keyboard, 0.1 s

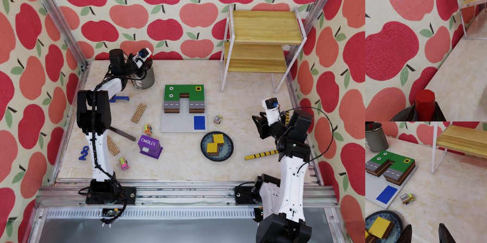R 285 753 437, -37 47 80, 91 0 42, 32. L -174 791 785, 66 24 71, 59 43 -69, 18. Camera 968, -1 87 48, 100 1 0

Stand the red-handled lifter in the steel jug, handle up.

L> x18
